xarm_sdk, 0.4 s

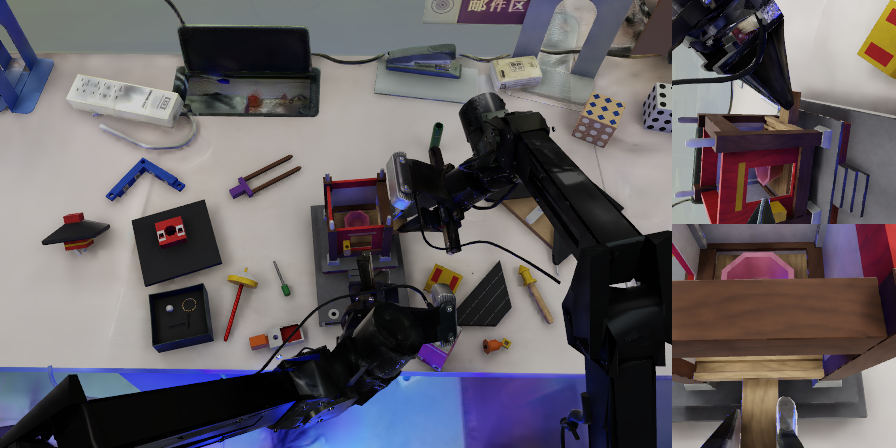R 442 -94 67, -7 67 -74, 100 7 -2, 17. L 327 -55 130, 86 -24 -46, -49 -12 -86, 0. Camera 0 -2 862, 48 1 -88, -1 -100 -1
right.set_servo_cartesian([441.8, -94.0, 67.2, -178.1, -42.3, 92.9])
right.set_gripper_position(167)
left.set_servo_cartesian([327.5, -55.2, 129.6, -117.9, -12.7, -99.1])
left.set_gripper_position(0)

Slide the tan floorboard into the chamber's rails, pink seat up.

right.set_servo_cartesian([441.5, -90.7, 67.8, -178.6, -42.7, 93.4])
right.set_gripper_position(312)
left.set_servo_cartesian([327.5, -55.3, 129.5, -117.9, -12.8, -99.0])
